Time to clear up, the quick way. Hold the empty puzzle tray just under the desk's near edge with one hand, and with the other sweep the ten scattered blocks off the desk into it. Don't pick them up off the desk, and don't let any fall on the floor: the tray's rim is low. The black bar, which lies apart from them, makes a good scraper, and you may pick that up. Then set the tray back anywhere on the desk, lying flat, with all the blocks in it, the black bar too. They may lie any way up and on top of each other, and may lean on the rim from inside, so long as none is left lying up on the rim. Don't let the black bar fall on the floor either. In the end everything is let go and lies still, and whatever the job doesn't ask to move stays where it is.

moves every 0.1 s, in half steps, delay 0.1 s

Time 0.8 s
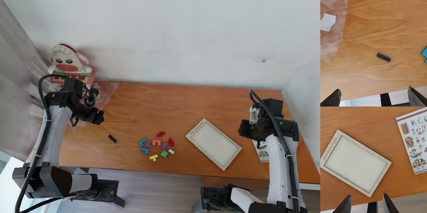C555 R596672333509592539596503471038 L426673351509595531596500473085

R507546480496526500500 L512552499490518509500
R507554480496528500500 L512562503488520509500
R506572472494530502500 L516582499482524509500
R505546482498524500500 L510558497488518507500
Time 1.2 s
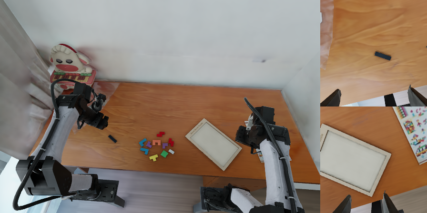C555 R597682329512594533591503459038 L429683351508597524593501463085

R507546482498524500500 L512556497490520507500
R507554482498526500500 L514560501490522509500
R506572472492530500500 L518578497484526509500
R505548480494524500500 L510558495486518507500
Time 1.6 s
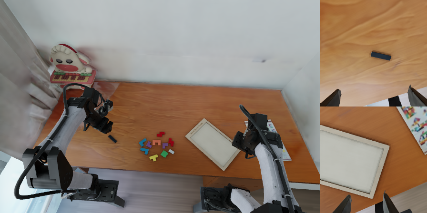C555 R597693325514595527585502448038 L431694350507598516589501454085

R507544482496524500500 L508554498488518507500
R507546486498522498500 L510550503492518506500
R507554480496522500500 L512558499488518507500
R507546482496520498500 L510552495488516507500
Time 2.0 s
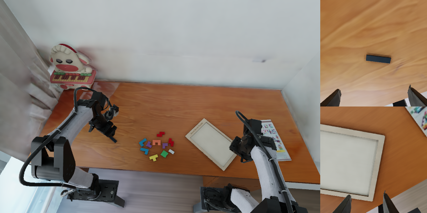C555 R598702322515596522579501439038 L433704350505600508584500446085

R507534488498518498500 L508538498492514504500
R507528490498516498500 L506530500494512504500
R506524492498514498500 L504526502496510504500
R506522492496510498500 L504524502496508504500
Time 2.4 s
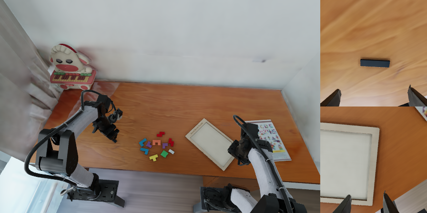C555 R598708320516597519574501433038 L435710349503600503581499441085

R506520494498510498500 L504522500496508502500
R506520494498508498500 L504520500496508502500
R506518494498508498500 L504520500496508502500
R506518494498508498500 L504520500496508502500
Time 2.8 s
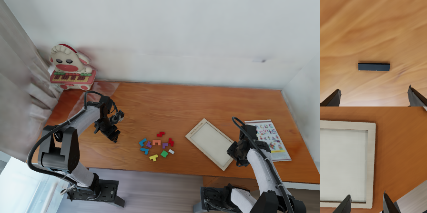C555 R598711319516597517571500430038 L435713349502600501579498439085

R506514496498508498500 L502516500498506502500
R506508496498506498500 L502512500
R506504498 L502506500
R506502500 L502504500
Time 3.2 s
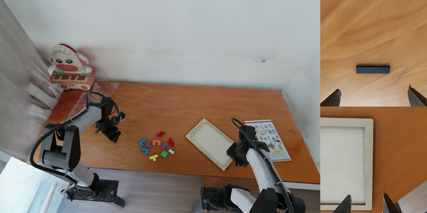C555 R598713318516597515569500428038 L436715349502600499578498438085

R506502500 L500504500
R506502500 L500504502
R504502500 L500504502
hold
hold
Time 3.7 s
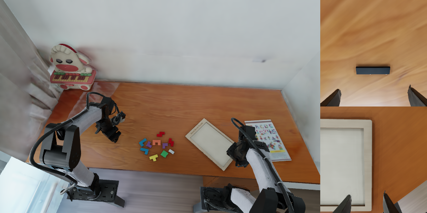C555 R598713318517597515569499428038 L436716349501600499577498437085

hold
hold
hold
R506520508 L498514498
R511538513 L494526496
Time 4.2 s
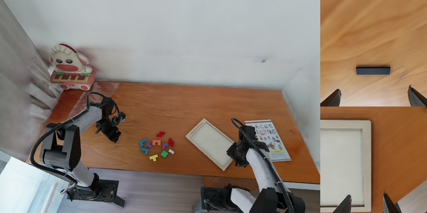C555 R599713319518597516569499427038 L436716349501600500577499436085

R510546507 L494532492
R508530500 L494520492
R504522498 L496518496
R502522500 L496520500
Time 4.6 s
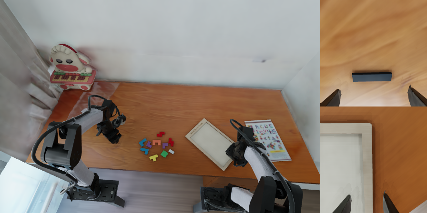C555 R600720320518597515568499426038 L436720348501600499577499436085

R502524498 L496524500
R500518496 L496518496
R500514496 L496514498
R502514498 L496512500
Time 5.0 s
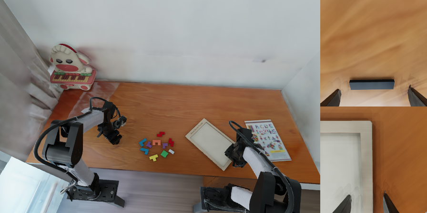C555 R600723321518597515568499426038 L436724348501600500576499436085

R502514498 L496512500
R502512498 L496510498
R502510498 L496510500
R500512498 L496512500
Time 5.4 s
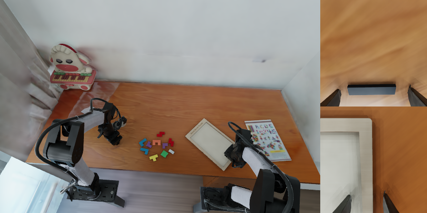C555 R600725321518597515568499426038 L436726348501600500576499435085

R500510496 L496510500
R500510492 L496506498
R500510492 L496506498
R499510490 L496506498
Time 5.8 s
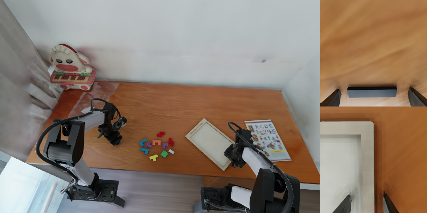C555 R600726321518597517568500426038 L436727349501600500576499435085

R499510490 L496506498
R499510490 L496506498
R499510490 L496506498
R499510490 L496506498
R497510490 L496506498
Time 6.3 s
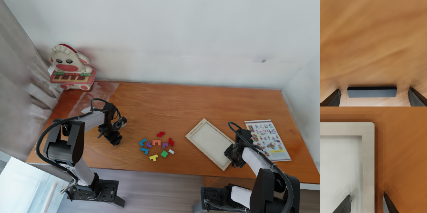C555 R600726322519597517568500427038 L436727349501600500576499435085

R497510490 L496506498
R497510490 L496506498
R499510490 L496506498
R497508490 L496506498
R497506490496498500463 L496504498498500500461
R499502490496498500463 L496504498498500500461
R499500486496498500487 L496504496498498500482
R497498490496498502488 L496504496498498500488
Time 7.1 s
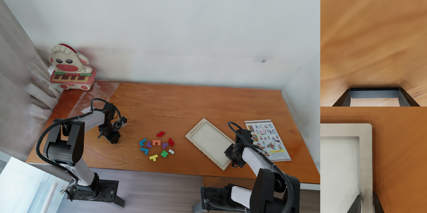C555 R601725322519597517568500427014 L436727349502600500576499435059

R497494490496498502488 L496498496498498500488
R497490490 L496494496498498500488
R498478492 L496486496
R498468496 L496476498
R500454502 L498462500
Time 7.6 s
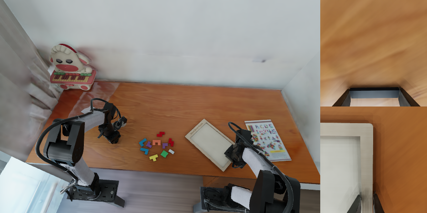C555 R600725320518597515568498427014 L436727348501600499576499435059

R505442512 L498450508
R507450520508498498490 L501452520508498498490
R507460528512498497490 L502456530514498497490
R508466530514498497490 L501462528514498497490
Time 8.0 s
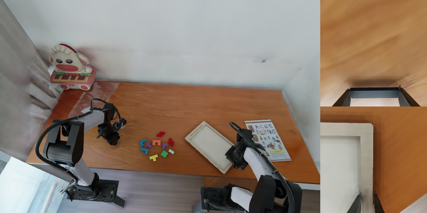C555 R599722316517598510568495427014 L435725345500600494576496435059

R508466530514498497490 L501466526512498497490
R508466530514498497490 L501466526512498497490
R508468530512498497490 L501466524512498497490
R507474524510500497490 L501472522512498497490
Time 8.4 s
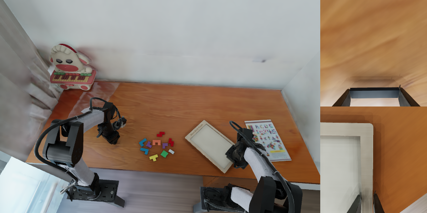C555 R600720318518598512569496427014 L435723347501600496576497435059

R503484514 L501484512506498500490
R500494504 L500494504
R500496502
hold
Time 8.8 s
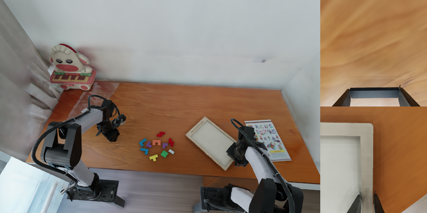C555 R600718320519597515569498427014 L435720349501600500576499435059

hold
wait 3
R470500498500490502490 L516502503500498500490
R442500495500478502490 L532502506500494500490
R417502492500470502490 L542502508500492500490
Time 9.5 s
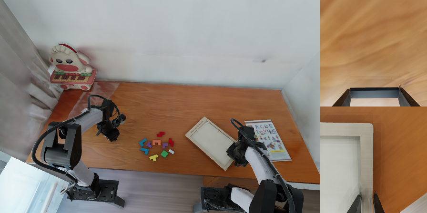C555 R599717320518597516571498430014 L436720349501600501577499437059

R411508485498470500490 L548506505498492500490
R415516475496474500490 L544512502494490500490
R418522468494476500490 L546514502494488500490
R420524466492476498490 L550512503494488500490
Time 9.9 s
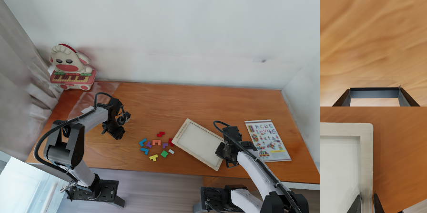C555 R583714321513596523584501446014 L443719351502600502579500439059

R424524468492476498490 L552512503496488500490
R426524468492476496490 L554512505496486500490
R426522468492476494490 L556512505496486500490
R428522472494478494490 L554514505494486500490
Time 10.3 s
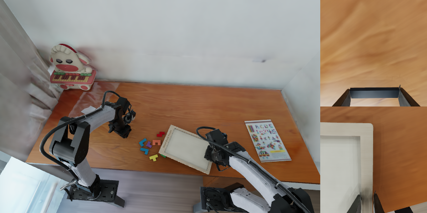C555 R568715319508597524593501463014 L452719353502600503582500443059

R428516474496478496490 L554514503494486500490
R427510478500478496490 L554514501494486502490
R421504480502478498490 L556514501494486502490
R424504470502482498490 L556514503496486500490
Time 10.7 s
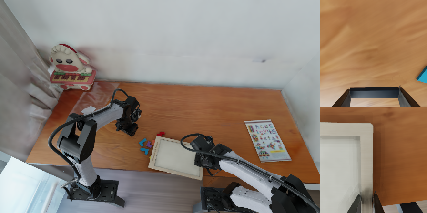C555 R556717314506597522598499480014 L460718355502600502586500448059

R428504460502486498490 L552516503496486500490
R431506452502488498490 L552516503494488502490
R458506468 L536516498494490502490
R470508460 L538518498496490502490
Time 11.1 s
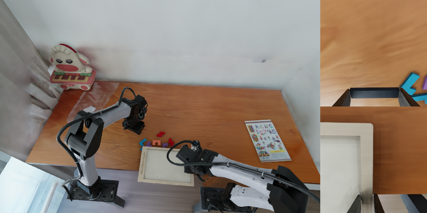C555 R542717307502597523600500493014 L469718357502600503588500453059

R473508445502504496490 L542516500496490502490
R464508430 L552516503494490502490
R477506453502506498490 L538518498494492502490
R477506453504510498490 L536520498496492502490
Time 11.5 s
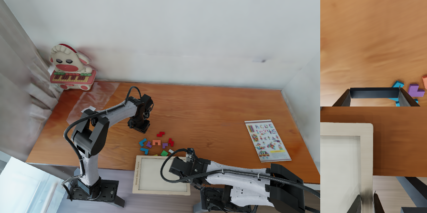C555 R537717298502597523600499497014 L475718358502600503591500458059

R479506443504510498490 L542518498496492502490
R472508427504508498490 L552518501496490502490
R481508451504510498490 L538520498494494502490
R481512453504512498490 L538520498494492502490
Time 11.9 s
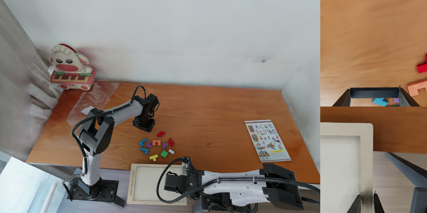C555 R532717288501597523600499497014 L482718360502600503592499461059

R481516445506510498490 L542520500494490502490
R476520431506508498490 L554520501496490502490
R485546453506508498490 L560522499494490502490
R493570474506510498490 L564522501494488502490
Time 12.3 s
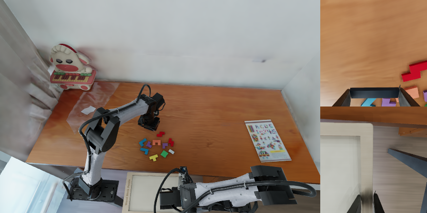C555 R527719277501597523600499497014 L489718361502600503594499466059

R506572492506508496490 L552522501496488502490
R530580498505504488490 L558522501496488502490
R536586502505502488490 L564522503494486502490
R536570504505502488490 L570524504496486502490
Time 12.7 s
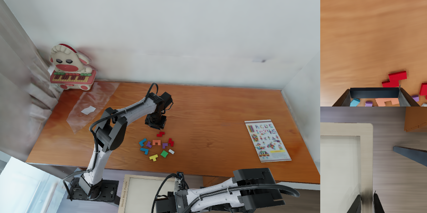C555 R522728275498597522600503493014 L498717363502600503596499471059

R540550504505500486490 L566528500494486502490
R534530504505500490490 L556526499494488502490
R530526502506500492490 L550526499496488502490
R534524504505500490490 L534540496496492502490
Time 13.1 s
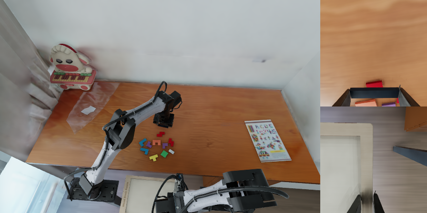C555 R523733275499597522600502492014 L508717366502600503598499478059

R534524504505498490490 L520556491494496502490
R532524528505498490490 L507562488494498504490
R529524553505498490490 L503562488494500504490
R522516567505498490490 L497558482492502506490
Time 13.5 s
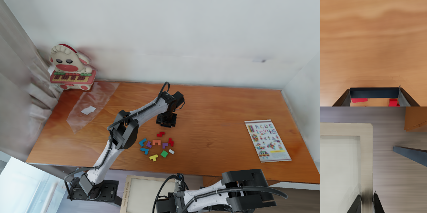C555 R524734276500597523600502491014 L512720367503600504598498481059

R516512565505494490490 L495556478490502509490
R517512557506494492490 L495554480490502509490
R515510549506500494490 L495552480490502507490
R514510537506496492490 L497552480492502506490
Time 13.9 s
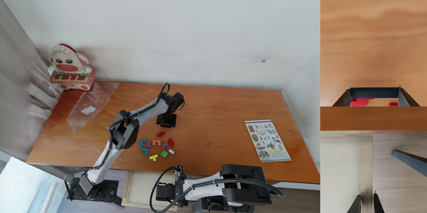C555 R524735285501597523600501491014 L512721367503600504598498481059

R514510531504496492490 L497550480492502506490
R511508527504496494490 L495548480492502506490
R505506526504496496490 L495546480492504506490
R503506524504496496490 L495546480490504507490
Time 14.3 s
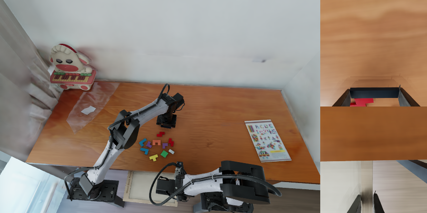C555 R525736289503597523600499491014 L512723367503600504598498482059

R503506526504496496490 L497544480492504506490
R501504526504496498490 L497544480492504506490
R499504520504496498490 L497544480492504506490
R501504512504496498490 L495544480492504506490
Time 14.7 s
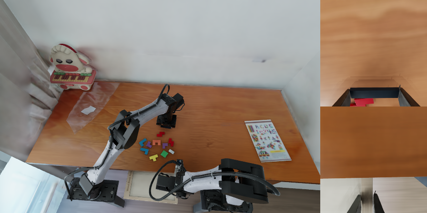C555 R525736292503597523600499491014 L512723367503600504598498482059

R501504510 L495544480492504506490
R501502510 L497538482492502506490
R502502508 L499524488494502504490
R500504508 L500512494
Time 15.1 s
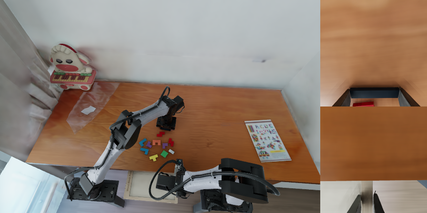C555 R525736292503597523600499492014 L511727365501600502598500481059

R500502508 L500512494
R502502506 L500512494
L500512494
L500512494
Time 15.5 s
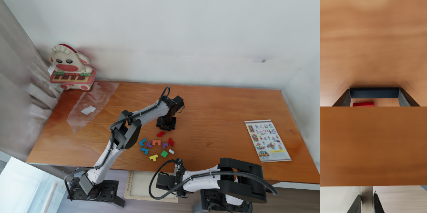C555 R525736293504597524600498493014 L511727365501600502598500481059

L500512494
L500512494
L500512494
L500512494
L500512496
L500504496
L500498496
L497488488
L495478480
